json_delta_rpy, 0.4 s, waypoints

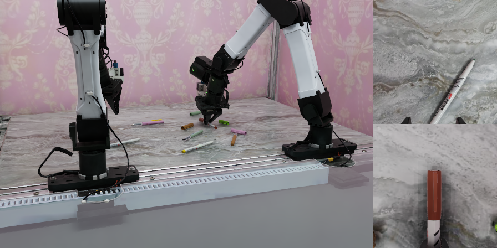R 367 -118 17, 47 1 -88, 3 -100 0, 9. L 274 224 102, 25 -26 -93, -60 -80 6, 35. Camera -898 383 376, 91 -31 -26, -32 -95 0

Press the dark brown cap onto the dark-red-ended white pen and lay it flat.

{"right": {"position": {"x": 15.3, "y": 0.4, "z": -3.1}, "rotation": {"roll": -0.3, "pitch": -2.6, "yaw": -1.5}, "grip": 0.00}, "left": {"position": {"x": -32.3, "y": -6.1, "z": -13.1}, "rotation": {"roll": -2.9, "pitch": -5.2, "yaw": -24.5}, "grip": 0.39}}
